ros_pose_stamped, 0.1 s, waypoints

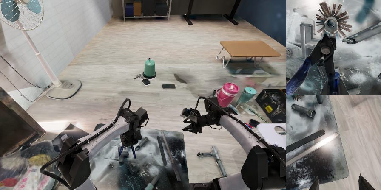R 313 -199 153, 23 62 -75, 94 -34 0, 49. L 220 110 130, -4 2 -100, 33 -94 -3, 10. Camera -84 55 848, 68 -2 -73, -3 -100 0
right_pose: {position: {x: 0.3129, y: -0.1994, z: 0.1526}, orientation: {x: -0.766, y: -0.536, z: -0.292, w: 0.203}}
right_gripper: {position: 0.0492}
left_pose: {position: {x: 0.2201, y: 0.1100, z: 0.1299}, orientation: {x: -0.986, y: -0.167, z: 0.016, w: 0.012}}
left_gripper: {position: 0.0099}

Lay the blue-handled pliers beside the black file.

right_pose: {position: {x: 0.3128, y: -0.1993, z: 0.1535}, orientation: {x: -0.764, y: -0.537, z: -0.296, w: 0.201}}
right_gripper: {position: 0.0496}
left_pose: {position: {x: 0.2198, y: 0.0557, z: 0.1204}, orientation: {x: -0.987, y: -0.162, z: 0.000, w: 0.001}}
left_gripper: {position: 0.0000}
